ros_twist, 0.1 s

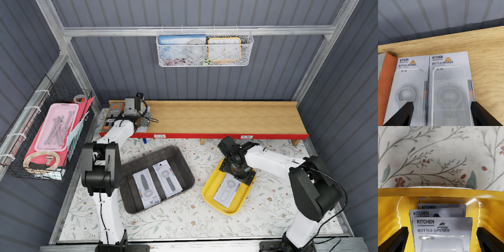R 294 -156 43, 16 -12 -98, -56 -83 1, 86. L 576 291 126, 73 10 -68, -5 -98 -20, 75. Camera -107 54 902, 62 -1 -78, -2 -100 -1

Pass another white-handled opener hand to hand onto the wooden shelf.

right_twist: {linear: {x: 0.000, y: 0.000, z: 0.000}, angular: {x: 0.00, y: 0.00, z: 0.00}}
right_gripper: {position: 0.054}
left_twist: {linear: {x: -0.011, y: -0.042, z: 0.029}, angular: {x: 0.00, y: 0.00, z: 0.00}}
left_gripper: {position: 0.089}
